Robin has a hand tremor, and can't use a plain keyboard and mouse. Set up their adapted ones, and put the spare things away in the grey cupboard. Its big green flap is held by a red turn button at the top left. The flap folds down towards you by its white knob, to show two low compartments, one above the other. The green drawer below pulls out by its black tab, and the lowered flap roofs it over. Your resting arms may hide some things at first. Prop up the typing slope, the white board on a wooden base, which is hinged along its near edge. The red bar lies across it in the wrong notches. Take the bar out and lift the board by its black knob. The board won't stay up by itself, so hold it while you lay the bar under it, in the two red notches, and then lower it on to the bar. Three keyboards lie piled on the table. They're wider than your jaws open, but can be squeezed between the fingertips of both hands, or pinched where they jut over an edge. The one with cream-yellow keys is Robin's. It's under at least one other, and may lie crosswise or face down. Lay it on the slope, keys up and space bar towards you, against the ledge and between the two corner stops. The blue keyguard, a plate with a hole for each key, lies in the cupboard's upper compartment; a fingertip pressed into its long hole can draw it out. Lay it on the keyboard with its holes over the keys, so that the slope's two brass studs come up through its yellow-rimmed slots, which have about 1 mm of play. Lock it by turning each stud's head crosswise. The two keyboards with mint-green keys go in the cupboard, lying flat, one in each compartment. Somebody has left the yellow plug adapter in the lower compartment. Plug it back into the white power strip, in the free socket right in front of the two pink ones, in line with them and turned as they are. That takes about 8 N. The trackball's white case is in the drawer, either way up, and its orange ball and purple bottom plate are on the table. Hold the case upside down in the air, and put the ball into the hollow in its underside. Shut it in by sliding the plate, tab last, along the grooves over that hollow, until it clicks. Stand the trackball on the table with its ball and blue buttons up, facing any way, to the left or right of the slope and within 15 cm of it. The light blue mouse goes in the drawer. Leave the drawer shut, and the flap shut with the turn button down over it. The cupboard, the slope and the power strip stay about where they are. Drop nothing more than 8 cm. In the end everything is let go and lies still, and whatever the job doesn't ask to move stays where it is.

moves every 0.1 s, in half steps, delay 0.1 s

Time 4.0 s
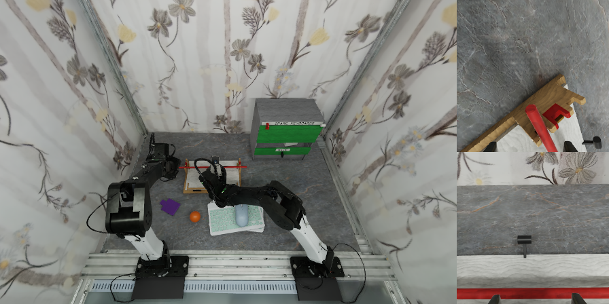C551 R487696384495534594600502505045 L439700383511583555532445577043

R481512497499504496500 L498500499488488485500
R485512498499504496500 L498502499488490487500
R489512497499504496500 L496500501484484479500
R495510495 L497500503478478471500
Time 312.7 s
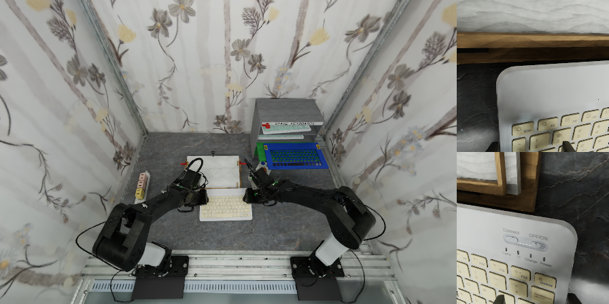C551 R526710347463590522593534516040 L473712344531591529595468499041

R414450552510500524500 L522458552508526475500
R416454549510498522500 L525460547508524477500
R428460542510498522500 L532466537508522477500
R438466533509498520500 L538472527508520477500
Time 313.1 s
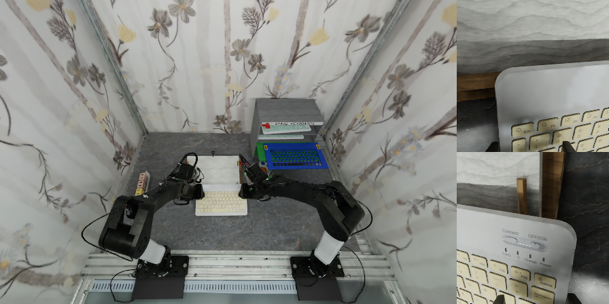C551 R521710352463590522593534514040 L469712350531591527595468497041

R448472524511498520500 L541478520508518477500
R452474523511498520500 L540482518508516477500
R455476524513498519500 L538486519509514479500
R457482526513498517500 L536492518509514479500
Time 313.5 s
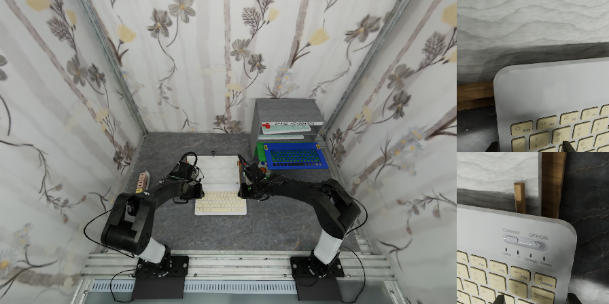C551 R521712353464591521593534513040 L468713351532591526595468495041

R467486525512500515500 L527492516508512481500
R479486524511502512500 L518492512507510486500
R479482524511502512500 L518488512507510486500
R490486523511502510500 L511490510505508488500
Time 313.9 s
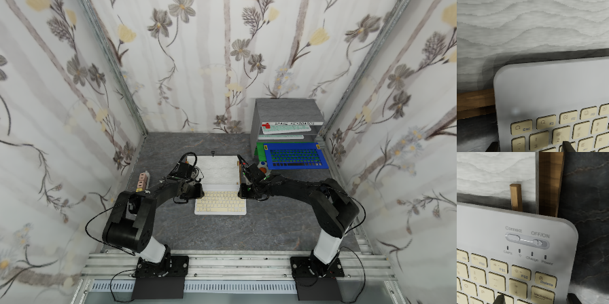C551 R521713353464591521593533513040 L468714352533591526594468494041

R495488522510504508500 L508492508504506491500
R502490522510504506500 L506494507504506491500
R500488523509504504500 L506494507504506491500
R506490521507504502500 L500496506502504493500
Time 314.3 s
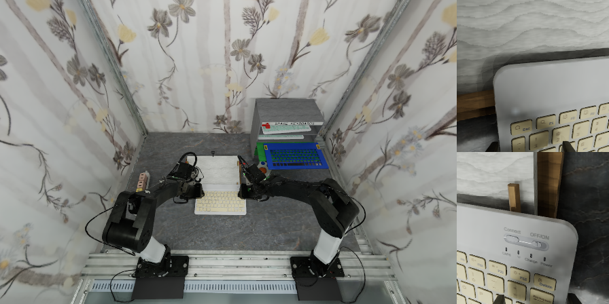C551 R521714353464591522593534513040 L468713352533590527594467493041

R509490520507504502500 L495496505
R515494519506506500500 L491498504501502498500
R519496516506506498500 L488500503
R515494517506506498500 L492500502
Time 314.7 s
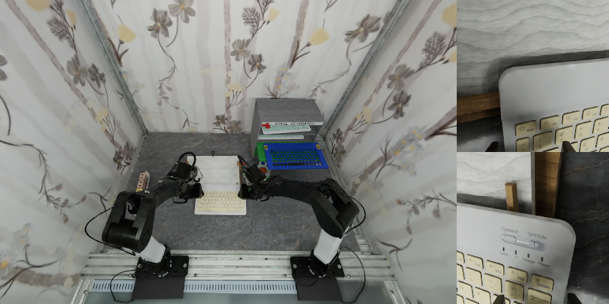C551 R522714353465591522593533513040 L467713352534590527594467493041

R511490518508506500500 L496500501
R509488518506504500500
R509488518506504500500
R507486519508504500500
